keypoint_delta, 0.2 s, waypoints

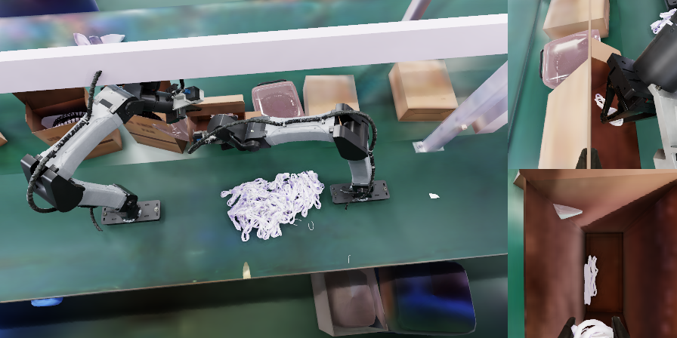R -124 882 522, -46 64 61, -8 -72 69, 27. L -175 764 519, 74 63 26, 9 29 -95, 2. Camera 1048, -1 92 39, 100 1 0

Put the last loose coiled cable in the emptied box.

R500499500500510491500490509 L500500500500499504500501496
